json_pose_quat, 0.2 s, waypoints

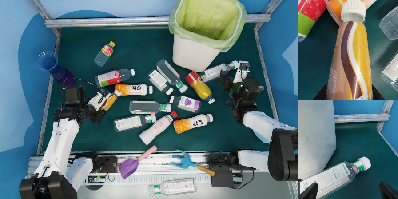R 391 -333 120, 92 -11 -38, -10 -99 3, 90. L 244 278 85, 35 -24 -90, -64 -76 -5, 54. Camera 24 55 878, 31 0 -95, -2 -100 -1
{"right": {"position": [0.391, -0.333, 0.120], "rotation": [0.043, 0.830, -0.033, 0.555], "gripper": 0.090}, "left": {"position": [0.244, 0.278, 0.085], "rotation": [0.053, 0.915, -0.340, 0.212], "gripper": 0.054}}

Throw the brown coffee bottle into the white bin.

{"left": {"position": [0.266, 0.243, 0.146], "rotation": [0.073, 0.910, -0.333, 0.233], "gripper": 0.048}}
